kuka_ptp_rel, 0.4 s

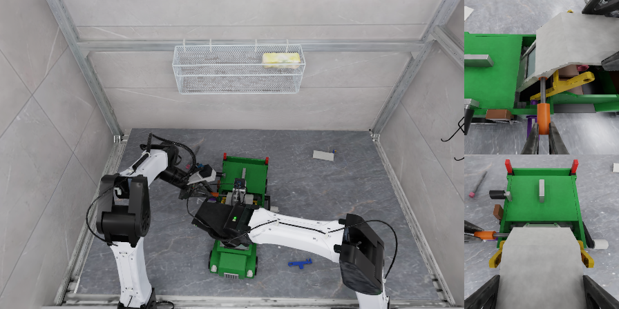R joints 67 115 94 -53 45 68, 278 49 156, 72 -10 -69, -14 -99 0, 84. L joints -5 117 88 -66 53 95, 357 143 120, -13 -80 -59, -99 14 3, 12. Camera -111 65 899, 63 0 -78, 0 -100 0

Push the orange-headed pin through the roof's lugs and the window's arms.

R: PTP_REL {A1 0.00, A2 0.01, A3 0.00, A4 0.03, A5 0.09, A6 0.00}
R: GRIP(42.5)
L: PTP_REL {A1 -1.32, A2 -0.75, A3 -1.16, A4 2.29, A5 0.04, A6 -2.47}
L: GRIP(0.0)
